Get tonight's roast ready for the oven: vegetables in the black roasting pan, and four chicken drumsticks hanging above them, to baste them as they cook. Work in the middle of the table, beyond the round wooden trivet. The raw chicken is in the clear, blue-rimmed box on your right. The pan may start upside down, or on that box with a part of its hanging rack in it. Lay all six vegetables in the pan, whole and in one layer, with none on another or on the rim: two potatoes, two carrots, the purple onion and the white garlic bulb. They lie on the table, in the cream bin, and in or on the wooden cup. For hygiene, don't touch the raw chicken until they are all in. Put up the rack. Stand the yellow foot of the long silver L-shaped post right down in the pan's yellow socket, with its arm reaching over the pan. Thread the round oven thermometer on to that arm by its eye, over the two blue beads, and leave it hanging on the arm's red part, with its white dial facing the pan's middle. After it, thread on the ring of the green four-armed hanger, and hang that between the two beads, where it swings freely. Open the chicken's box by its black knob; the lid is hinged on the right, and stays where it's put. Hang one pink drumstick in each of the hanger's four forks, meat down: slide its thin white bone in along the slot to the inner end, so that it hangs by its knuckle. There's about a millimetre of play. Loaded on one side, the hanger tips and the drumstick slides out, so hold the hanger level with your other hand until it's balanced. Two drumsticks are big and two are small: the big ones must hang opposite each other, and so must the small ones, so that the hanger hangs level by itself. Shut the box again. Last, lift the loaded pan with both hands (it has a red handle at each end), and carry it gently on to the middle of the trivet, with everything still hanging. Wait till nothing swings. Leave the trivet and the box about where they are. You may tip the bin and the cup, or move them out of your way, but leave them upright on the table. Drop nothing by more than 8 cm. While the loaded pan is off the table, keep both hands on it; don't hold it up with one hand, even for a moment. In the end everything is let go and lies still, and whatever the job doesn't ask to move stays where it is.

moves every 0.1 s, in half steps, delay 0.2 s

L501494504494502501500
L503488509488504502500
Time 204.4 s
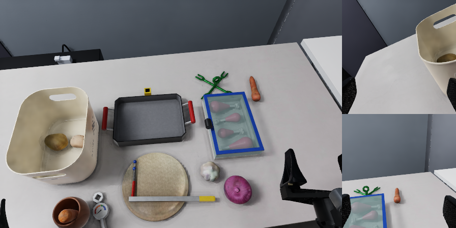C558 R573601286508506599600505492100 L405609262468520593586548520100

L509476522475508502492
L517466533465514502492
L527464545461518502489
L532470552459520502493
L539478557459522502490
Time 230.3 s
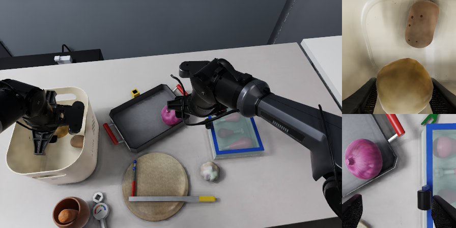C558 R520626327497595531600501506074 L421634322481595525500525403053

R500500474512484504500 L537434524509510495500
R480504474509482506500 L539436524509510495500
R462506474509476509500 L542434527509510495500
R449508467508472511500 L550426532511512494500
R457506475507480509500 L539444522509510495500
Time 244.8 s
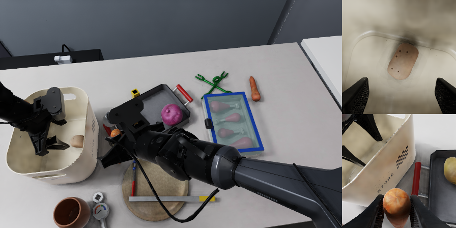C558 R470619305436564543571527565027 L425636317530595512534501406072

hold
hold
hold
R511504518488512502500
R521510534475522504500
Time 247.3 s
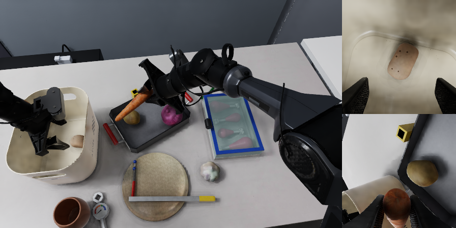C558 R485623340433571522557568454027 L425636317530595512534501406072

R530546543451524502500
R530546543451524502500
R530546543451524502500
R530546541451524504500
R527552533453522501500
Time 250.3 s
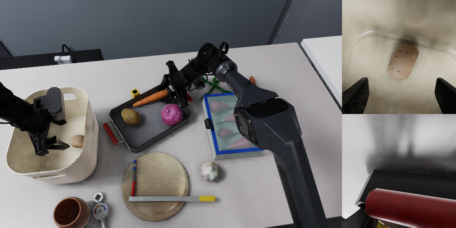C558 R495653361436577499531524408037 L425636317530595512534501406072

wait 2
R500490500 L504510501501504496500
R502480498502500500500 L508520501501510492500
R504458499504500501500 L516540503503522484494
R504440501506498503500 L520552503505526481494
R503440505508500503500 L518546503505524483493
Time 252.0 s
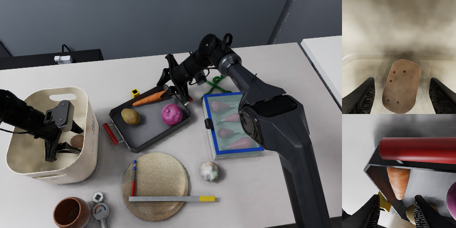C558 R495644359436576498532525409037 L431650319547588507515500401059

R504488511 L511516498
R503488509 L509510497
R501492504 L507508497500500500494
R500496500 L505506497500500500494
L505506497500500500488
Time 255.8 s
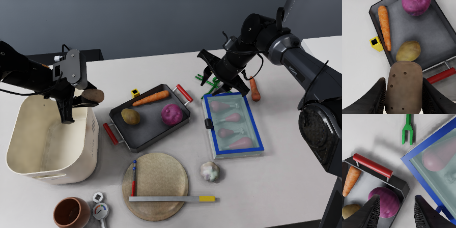C558 R531626348467594508576531443037 L451614333547582531518525405035

R563508514515478480500 L571514511498506500500
R569512521516476478506 L573526512496508499500
R568516529516476478506 L570534515496508499500
R570520533516476478500 L568540519496508499500
R548518526510484485500 L544524517
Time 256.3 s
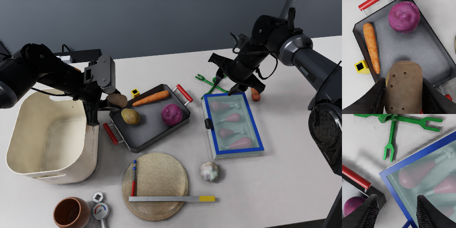C558 R542628350477596512586526456043 L465620333549584524511521403035

R548524528510484485507 L542526519498504498500
R552530531509482483507 L547532522499506496500
R563534534511478482500 L557544521497508495500
R550528528508482485500 L548532516499506496500
R555528533511480483506 L544534515499506496500
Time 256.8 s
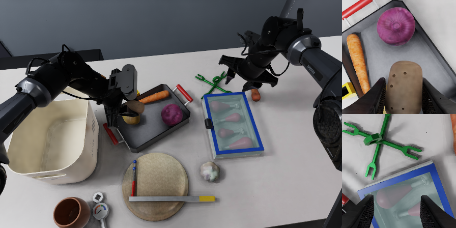C558 R554630355486597517594519471050 L477631335550585515505515401035

R563530538513478480506 L542540519499506494500
R565530539513478480500 L539542520501506494500
R563530538513478480507 L528542517
R555526533511480483507 L518534515
R548524530508482485500 L512524516
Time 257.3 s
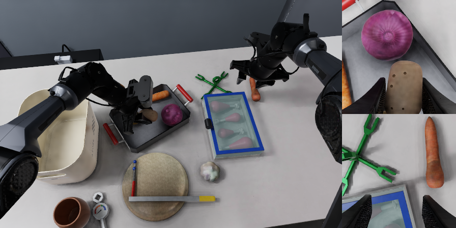C558 R565634361494597524598510484057 L484644336552585509500510401035

R541522525508486487500 L508520513
R535518524508488489500 L507518509
R527514521506490491500 L505512507
R521516518503492492500 L505508507
R522516516503492492500 L505508507
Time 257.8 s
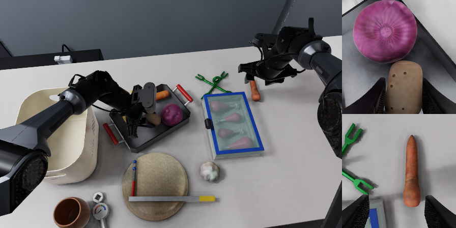C558 R571637364498596528600504493060 L485649337553584510500512401035

R521514520505492493500 L505508509
R523512520507492493500 L505510507
R521512520505494493500 L503508507
R516510515505496495500 L503502507
R511510510 L503498507
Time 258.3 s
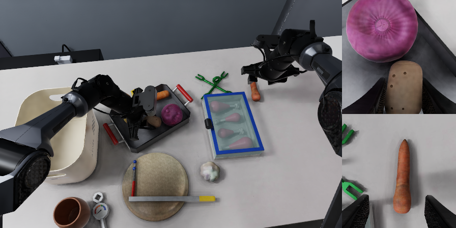C558 R575638366501595530600500497060 L486653337553584510500512401035

R509508509 L503496507500500498514
R507510507 L503496507500500498509
R507510507 L503496507
R505510507 L503492509
R505508505 L503492509
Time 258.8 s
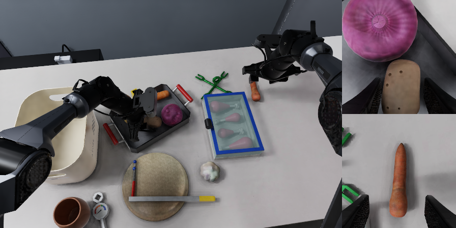C558 R576638366501595531600499498060 L486653337553584510500512401045

R503504505 L501492506
R501502504 L499494504
hold
R500498502
R500496502
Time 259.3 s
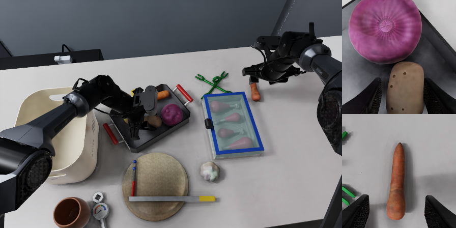C558 R576640367502595531600499499060 L486653338554584511500513401044

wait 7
R500508502494500501500 L500490500
R500518502490502500500 L500480500
R500542502480504501494 L498460498
R500558498473506502494 L497448495
R499560496471508501488 L494444497
R497552493478506500488 L494454497
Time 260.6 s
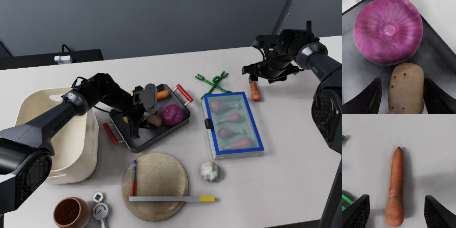C558 R577642369502596527600498498057 L486650338554583511500513401044

R495540493486504500491 L492468497
R493532495490502500500 L492476497
R492526497492502501500 L494482497
R492524497492502501500 L494482499
R493520495494502501500 L494484499
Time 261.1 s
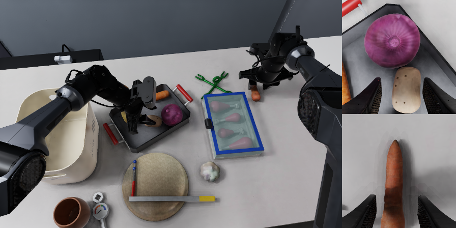C558 R577651370503599517600498496045 L486644338555583511501512401044

R493520495494502501500 L494486499
R493520495 L496488499
R493520495 L496488499
R493516495 L496490499
R493510495 L496492499
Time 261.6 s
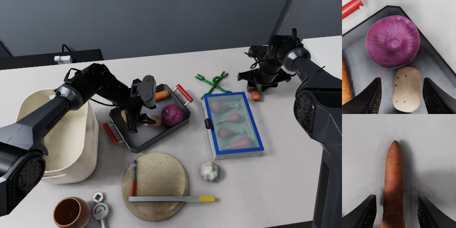C558 R577654370503599515600498496045 L486643338555583511501512401044

R494506497498502502494 L498494500
R494504497498502502494
R494504497498502500488
R493506495498502502488
R495506495498500502488
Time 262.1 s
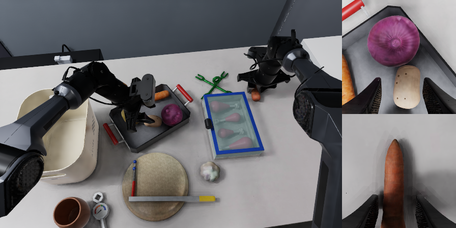C558 R577655370503599515600498495036 L485641338554584511500513401044

R497506495498500500488
R497504495498500500488
R497504495498500500488
R499504496498500500494
R501504496498500500494
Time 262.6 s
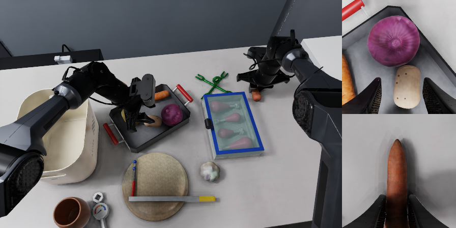C558 R577655370503599514600498495024 L485641338554584511500513401044

R501504496500500500494
R500502498500500500504
R498504498
R498504498
R500502498
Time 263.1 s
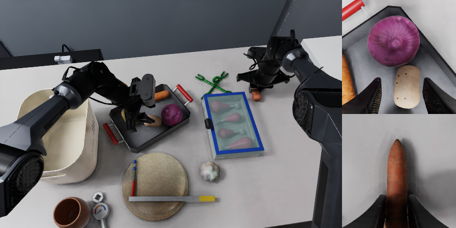C558 R577655370503599515600498495024 L485641338554584511500513401044

R500502498
R500502498
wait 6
R500482498 L492490497500494500500
R500464498 L485480494498488502500
R481432493502506500500 L463458488498474502500
R461400494506510501500 L446442483498462502500
R432382497512518502500 L437434476498454500500
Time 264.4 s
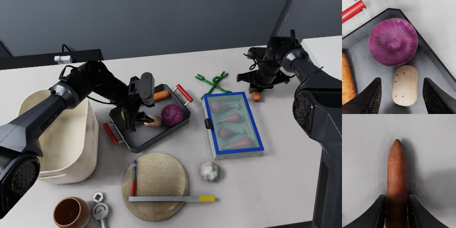C558 R577655369503599513600498494024 L485638337553584512503512401044

R409382502518522503500 L431432477500448500500
R402414503515526505500 L437446476500452498500
R406442505513528506500 L443458477500458498500
R412462508511528508500 L449466476500464498500
R416468509513530508500 L452470474500466498500
